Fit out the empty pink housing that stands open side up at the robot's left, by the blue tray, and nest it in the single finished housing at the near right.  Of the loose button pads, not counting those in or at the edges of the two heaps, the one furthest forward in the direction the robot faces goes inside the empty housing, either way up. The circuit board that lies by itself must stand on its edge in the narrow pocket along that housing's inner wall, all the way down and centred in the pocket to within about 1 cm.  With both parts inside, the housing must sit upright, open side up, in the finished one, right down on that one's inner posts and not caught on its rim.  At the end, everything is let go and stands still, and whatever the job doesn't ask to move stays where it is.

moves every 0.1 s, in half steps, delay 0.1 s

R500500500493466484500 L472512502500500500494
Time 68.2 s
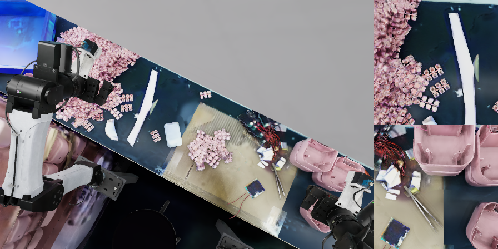C578 R593682238520588542589502454095 L436680320521588542590499457094

R500500500485432467500 L446526503501498502494
R500500500482426464500 L444528502
R500500500478412457500 L442526498504504500493
R500500500476400452500 L443520500508510499494
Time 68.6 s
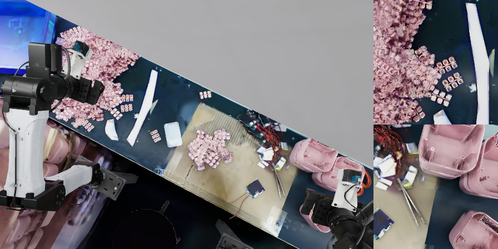C578 R593682238520588542597486482095 L427685321518589541592500461086

R500500500478410457500 L451518498508510499500
R500500500477404454500 L449520499506510499493
R500500500475396450500 L448522502506512499493
R500500500477408455500 L456520500506512499500
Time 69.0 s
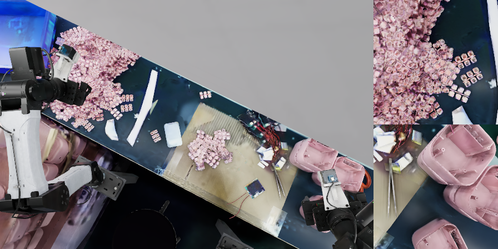C578 R594682238520588542589466529095 L416690321517589542593500462077

R500500500476402452500 L450522501506510499494
R500500500475396450500 L448526502508512499494
R500500500477408455500 L457522502508512499500
R487526500479426468500 L451526503506510499493
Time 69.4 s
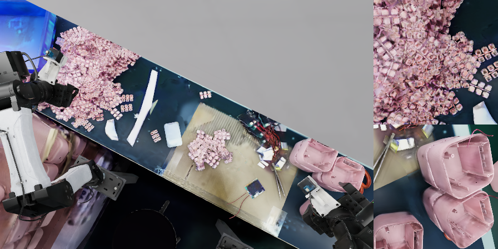C578 R594682238521588542557454568095 L404695320515589543593501464071

R471552500478444481500 L451526507506512499493
R466562498480460489500 L455528507504512498500
R458562499481464491495 L448534506504510498494
R460560499482466490495 L448534506505510498494
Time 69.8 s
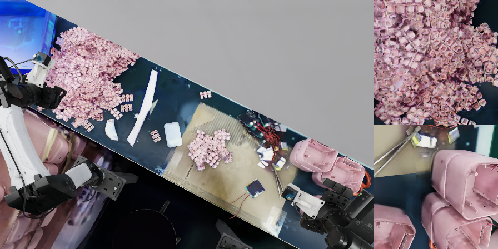C578 R590692238516592536536461584093 L395699321515589544593503463062

R464552499485472491500 L454528506505508498500
R463556497483472492500 L448530506505508498493
R464560499483472492500 L447530509505510498493
R465554496486474493500 L452530506505508496500
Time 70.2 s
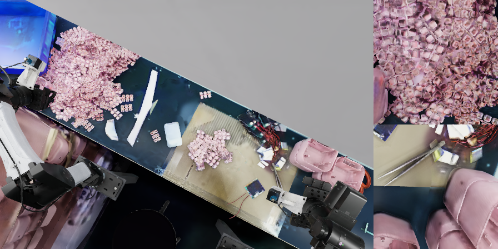C578 R584702238513595529522468592091 L384704321514588545593504463053

R465558496483474492495 L450532505505508496494
R463560497483472492495 L448532506505508498494
R465554496484474494500 L454528506505508498500
R466558493482474495500 L448530506505508498493
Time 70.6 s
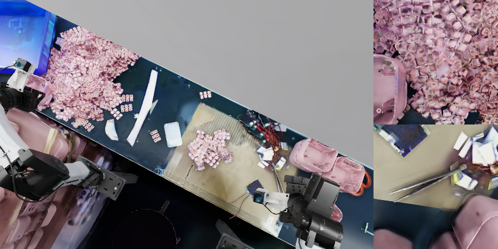C578 R578713238511597522508477597086 L374710322513588545593505463047

R465564496481472493500 L444528508507508497493
R467562495480474496500 L450522510507506497500
R464568494478474495494 L444518512508506499494
R468564497480476494494 L447512513509506500494
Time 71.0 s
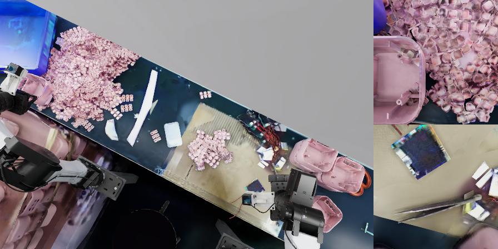C578 R572722239511598516495484599084 L365716321514589544593503463038

R466564493480474496500 L447510513509506500500
R479542492485482496500 L465506509508506499500
R485534491488486497500 L489498509508506499500
R483530492488486497500 L501490508507506497500
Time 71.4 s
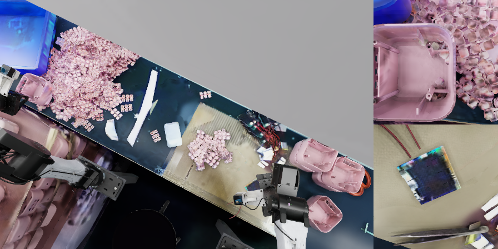C578 R568729240511599512485490598081 L357720322513589545593506463035

R482536489486486498500 L508488507507504497500
R483534486484486499500 L507488506506504495500
R487528486486488498500 L507488506506504495500
R487524486488490497500 L506490504505502496500
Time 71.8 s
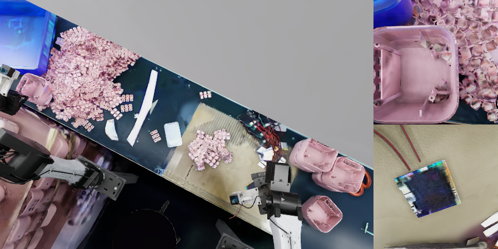C578 R566734240512599509480494598081 L357719323513588547592507461035

R488522483488490499500 L507494501
R488522483487490500500 L506498499
R488522483487492500500 L504500498
R490520483487492500500
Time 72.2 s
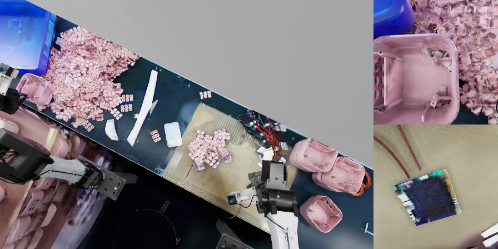C578 R565736241512599507477496597081 L357718324514587548592507461035

R492514482488494499500
R496508482490496498500
R496508482490496498500
R497508479491496500500
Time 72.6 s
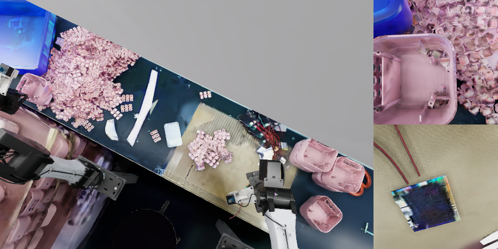C578 R564737241512599507476496597081 L358718323515587548592506461035

R495508480489496501500
R496506482491496500500
R498502486491498500500
R499502487494498501500
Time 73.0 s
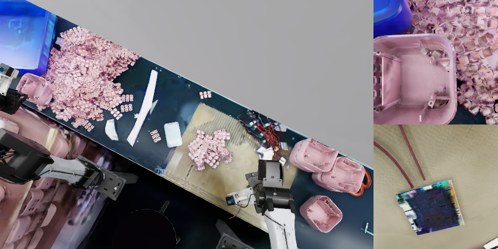C578 R564738240512599505475499597081 L358718323515587548592506461035

R500500491
hold
hold
hold
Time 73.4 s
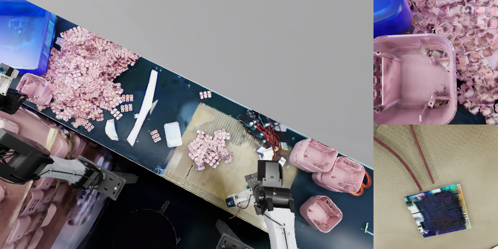C578 R563738238512599502474501596081 L358718323515587548592506461035

hold
hold
R501508502506492493500 L513524514
R498518501507484486500 L526546528500498500500
R497526499510478482500 L539566537
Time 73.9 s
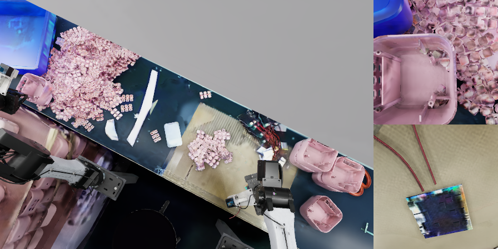C578 R563740237514599501471503596081 L358720324515587548592505462035

R496524506516472477494 L539574542500496500500
R500520515521472477494 L525566541502494505500
R500516520521474477500 L510556537503492507500
R502518523521476479500 L503550530503494507500
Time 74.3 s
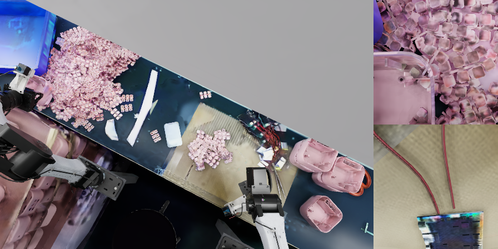C578 R562745235522597506458504591076 L365731329517587546592503462035

R504520523520480482500 L498544525502496505500
R503520521518484485500 L499546518
R502516523517486488500 L503542512
R501508526516490491500 L506534508
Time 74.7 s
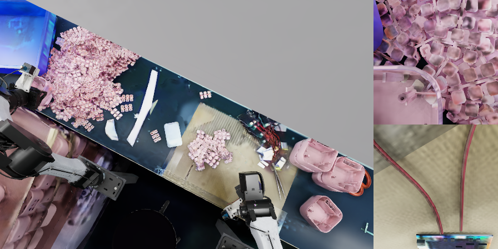C578 R562749235528595512450504587076 L365736332515587548593505463035

R501508522515494493500 L505524506
R500508520512496497500 L504518505
R500512515510498498500 L507516501
R500514515508498499500 L509516500
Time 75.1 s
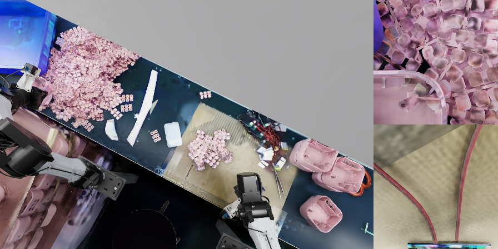C578 R562751236530594515448502585076 L364737333514586549593506464035

R500514513508498499500 L508516499
R500510513506498499500 L508514499
R500504513506498499500 L504510498
R500500513506500499500 L500504500
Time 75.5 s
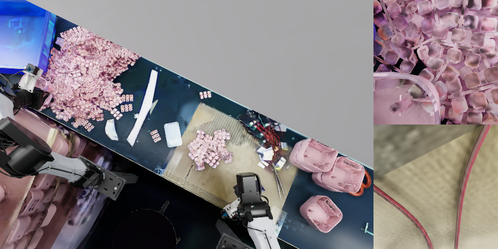C578 R562753236530594516448502585076 L366738332514587548593505463035

R501500511
R500500509
R500500509
R501500506
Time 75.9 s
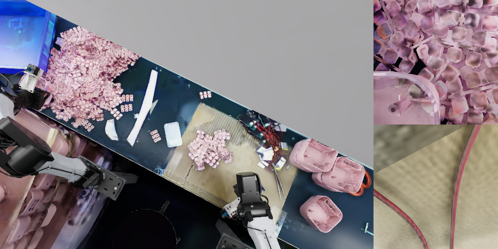C578 R562753237530594518448501585076 L365739332514587548593505464035

hold
hold
hold
hold
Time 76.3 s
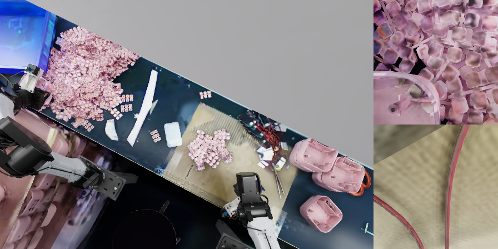C578 R562753238530594519448500585076 L365739332514587548593505464035

R500502500
R500506500
R500510500
R498510501
R498508501
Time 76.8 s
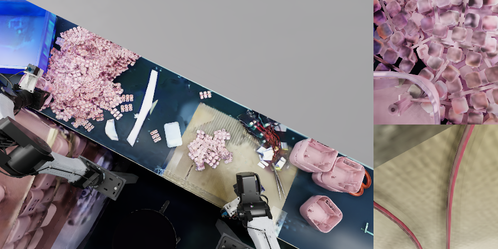C578 R563754237530593519448500585076 L365739332514587548593505464035

R497506499
R500500500
R500500500500500500500
hold
hold
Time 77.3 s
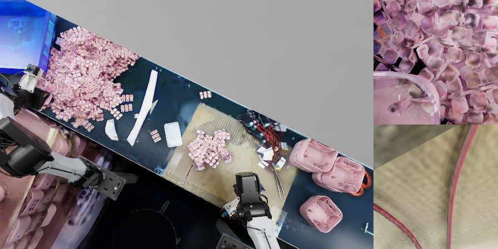C578 R563754238531593519447500585076 L365739332514587547593505464035

hold
hold
R500500500500500500495 L500500500500500500465
R500500500500500500495 L500500500500500500465
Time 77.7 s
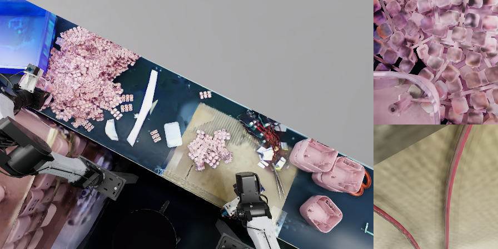C578 R563754238531593519447500585074 L365739332514587547593505464015

R500500500500500500492 L500500500500500500486
R500500500500500500492
R500500500500500500492
R500500500500500500492
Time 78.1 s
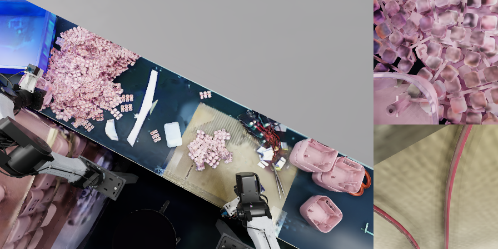C578 R563754238531593519447500585063 L366739332514587547593505463003

R500500500500500500492
R500500500500500500492
R500500500500500500492
R500500500500500500492
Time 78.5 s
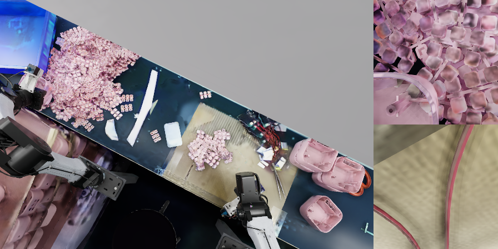C578 R563754238531593519447500585054 L366739332514587547593505463003

R500500500500500500492
R500500500500500500495
R500500500500500500506
hold
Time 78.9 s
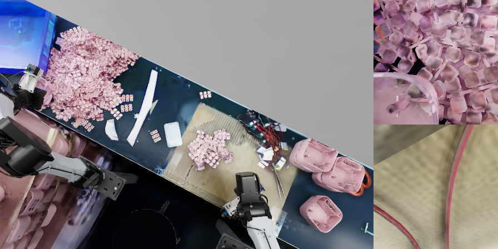C578 R563754238531593519447500585053 L366739332514587547593505463003

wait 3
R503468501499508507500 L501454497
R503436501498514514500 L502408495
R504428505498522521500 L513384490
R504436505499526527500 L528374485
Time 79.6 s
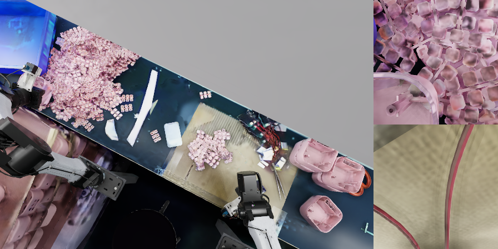C578 R564747239529594518451498587049 L365732333514587547593505464003

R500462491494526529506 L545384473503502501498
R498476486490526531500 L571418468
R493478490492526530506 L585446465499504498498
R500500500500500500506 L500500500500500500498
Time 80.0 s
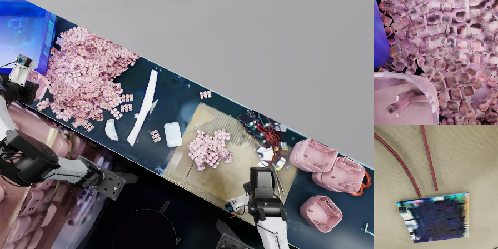C578 R566743239521597513463495593045 L372718331513586549592507462003

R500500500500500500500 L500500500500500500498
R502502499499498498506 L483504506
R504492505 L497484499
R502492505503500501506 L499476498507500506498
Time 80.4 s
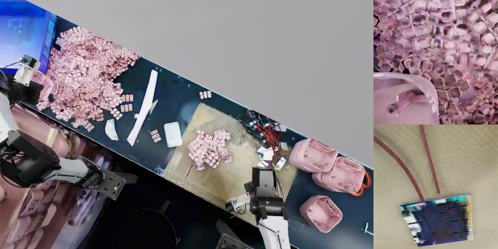C578 R565744238521597513463496593041 L372721331515587546592504462003

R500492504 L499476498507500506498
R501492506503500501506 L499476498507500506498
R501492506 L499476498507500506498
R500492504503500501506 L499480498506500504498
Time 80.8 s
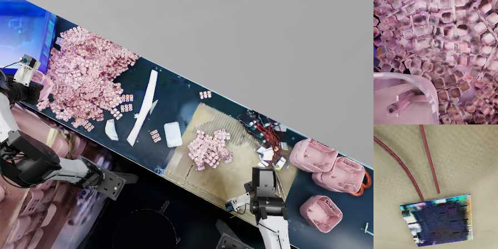C578 R565744238521597513463496593036 L372720331514587547592505462003

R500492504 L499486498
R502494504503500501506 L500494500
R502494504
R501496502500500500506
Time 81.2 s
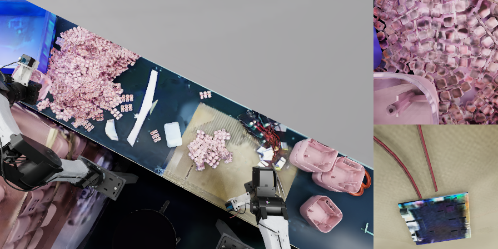C578 R565743239521597513464495593032 L372719331513587548592507462003

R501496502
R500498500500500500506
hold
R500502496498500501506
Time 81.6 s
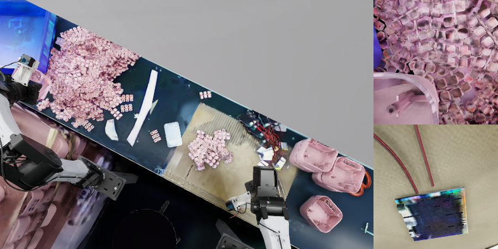C578 R566743239521597514464495593028 L372719331513587548592507462003

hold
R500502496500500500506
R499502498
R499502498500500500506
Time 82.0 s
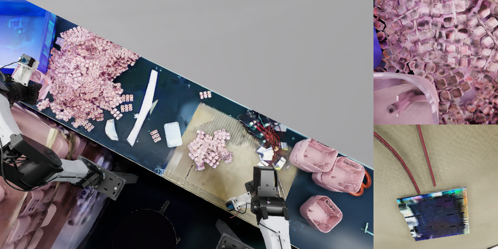C578 R566742239521597514463495593023 L372719331513586548592507462003

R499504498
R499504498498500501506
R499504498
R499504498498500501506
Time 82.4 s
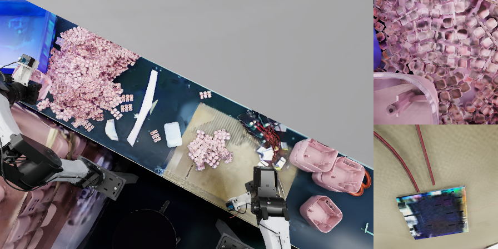C578 R566742239521597514463494593019 L372718331513586549592507462003

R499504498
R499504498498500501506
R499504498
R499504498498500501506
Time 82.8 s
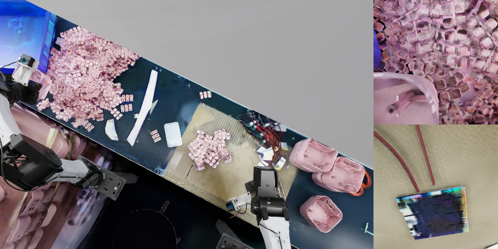C578 R566742239521597514463494593015 L372718331513586549592507462003

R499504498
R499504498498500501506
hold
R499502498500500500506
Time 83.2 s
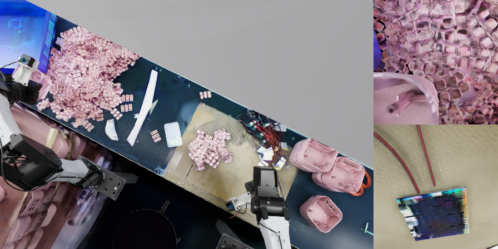C578 R566743239521597513463495593010 L372718331513586549592507462003

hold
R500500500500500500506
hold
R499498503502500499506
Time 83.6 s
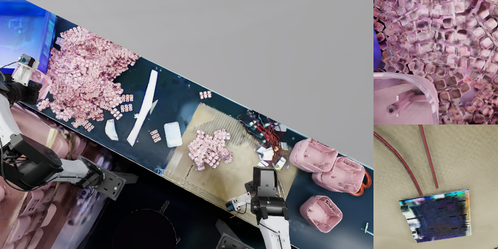C578 R566743239521597513463495593006 L372718331513586549592507462003

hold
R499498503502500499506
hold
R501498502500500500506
